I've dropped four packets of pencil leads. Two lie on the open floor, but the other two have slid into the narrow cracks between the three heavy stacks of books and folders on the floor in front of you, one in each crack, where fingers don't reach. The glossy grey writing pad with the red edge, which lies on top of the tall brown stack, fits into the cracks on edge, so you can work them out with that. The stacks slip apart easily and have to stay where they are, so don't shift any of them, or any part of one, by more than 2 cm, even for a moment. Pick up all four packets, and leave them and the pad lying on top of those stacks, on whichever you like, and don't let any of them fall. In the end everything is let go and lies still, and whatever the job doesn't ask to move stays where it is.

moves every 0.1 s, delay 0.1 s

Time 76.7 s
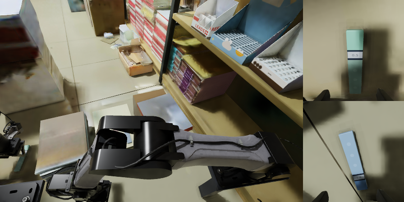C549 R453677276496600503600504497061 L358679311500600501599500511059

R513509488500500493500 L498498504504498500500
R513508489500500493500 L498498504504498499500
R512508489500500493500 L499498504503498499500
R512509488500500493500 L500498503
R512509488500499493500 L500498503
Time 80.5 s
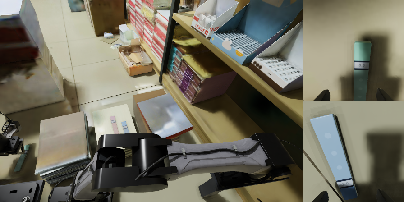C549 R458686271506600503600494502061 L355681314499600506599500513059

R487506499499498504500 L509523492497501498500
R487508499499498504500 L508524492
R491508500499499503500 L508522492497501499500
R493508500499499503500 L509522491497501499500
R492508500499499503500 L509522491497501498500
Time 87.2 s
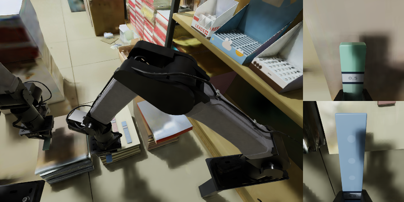C549 R462652309498600502596501529021 L398655323500600502596500527021

R483501539503495498490 L504521512503494500490
R483501539503495499490 L501516514504495500490
R491501526503496498490 L500509516504496500490
R495510519502496498490 L501504514504497500490
R498516514502497497490 L501502512503497499490
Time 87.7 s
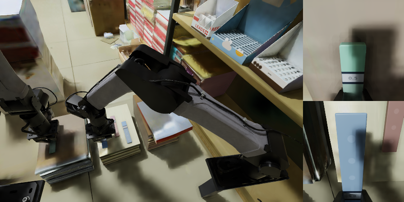C549 R454653322498600502595501532021 L400662323499600502595500531021

R495520514502497498490 L502501510503497499490
R497514512503498499490 L502501509502497499490
R498510510503499500490 L501501508502497500490
R497507508503499501490 L501501507
R494508509503500501490 L502501504
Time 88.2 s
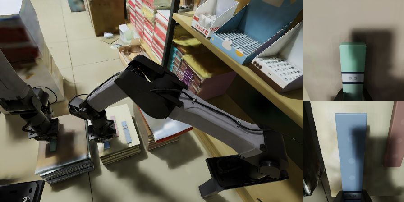C549 R454660324501600501594499535021 L399663325499600504594500533021

R495510509503500501490 L502501502
R495508508503500501490
R497507507503500501490
R495506507504500502490
R494507508504500502490
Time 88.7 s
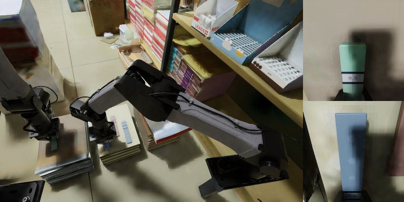C549 R455664324502600501594498535021 L400663326499600504594500534021

R493505508504500502490
R492503508504500503490
R493500508504500503490
R492499508504500503490
R492499508504500503490
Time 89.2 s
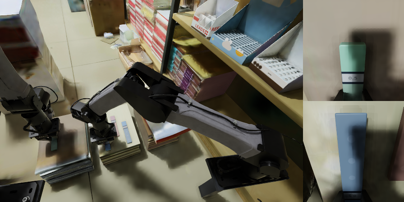C549 R455666324503600501594497535021 L400663326499600504594500534021

R492499508504500503490
R492499508504500503490
R493499507503500503490
R494499505502500502490
R496499504
R497499502
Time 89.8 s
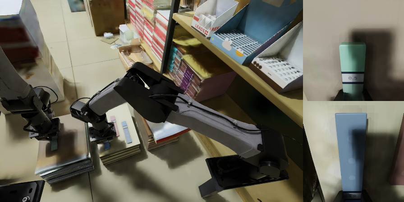C549 R453666326501600503594498535021 L400663326499600504594500534021

hold
R502502499
R503502499
R502502499
hold
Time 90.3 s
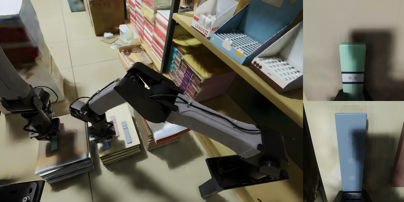C549 R453666326500600504594499535021 L400663326499600504594500534021

hold
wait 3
R500499499500500500524 L500500500500500499523
R501499499500500500524 L500500500500500499523
R501499499500500500515 L500499499500500500516
L498499498
